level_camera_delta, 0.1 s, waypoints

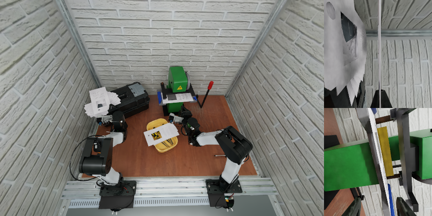R 155 720 553, -20 4 98, 18 -98 8, 45. L -311 670 536, -55 0 84, 0 -100 0, 2. Camera 900, 2 79 62, 100 -3 0

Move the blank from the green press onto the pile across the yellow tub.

R490493521508508479501 L500500500500500498498
